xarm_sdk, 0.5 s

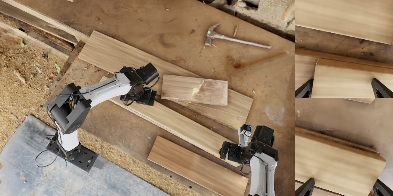R 291 -276 42, 3 17 -98, 23 -96 -16, 95. L 321 160 44, 5 -10 -99, 25 -96 11, 95. Camera 24 -32 1144, 28 15 -95, 47 -88 0
right.set_servo_cartesian([291.2, -276.1, 42.4, -170.7, -3.8, 12.8])
right.set_gripper_position(850)
left.set_servo_cartesian([320.9, 160.2, 44.2, 173.5, -1.4, 14.8])
left.set_gripper_position(850)

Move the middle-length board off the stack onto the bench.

right.set_servo_cartesian([311.4, -269.5, 101.9, -167.4, -6.2, 16.0])
left.set_servo_cartesian([334.2, 164.5, 101.1, 172.2, -4.4, 14.7])
